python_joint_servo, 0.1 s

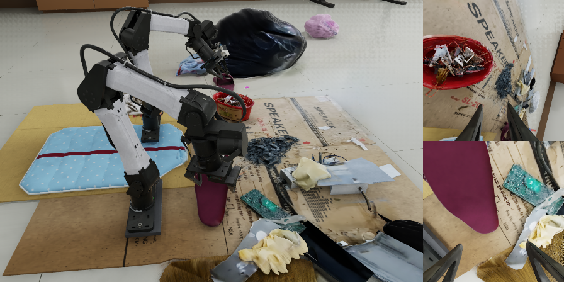R joints -25 71 53 -65 -14 -85, 211 -273 132, 21 18 -96, 87 -48 10, 92. L joints 37 79 65 -50 37 -23, 314 332 214, 65 -26 -72, 53 -53 67, 33. Camera 132 -910 687, 9 84 -54, 99 -10 0
right.servo_j([-0.436, 1.248, 0.924, -1.134, -0.240, -1.485])
right.gripper.move(0.092)
left.servo_j([0.648, 1.386, 1.142, -0.865, 0.648, -0.398])
left.gripper.move(0.033)

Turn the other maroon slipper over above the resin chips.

right.servo_j([-0.454, 1.262, 0.834, -1.070, -0.239, -1.697])
left.servo_j([0.632, 1.368, 1.053, -0.878, 0.840, -0.346])
left.gripper.move(0.034)
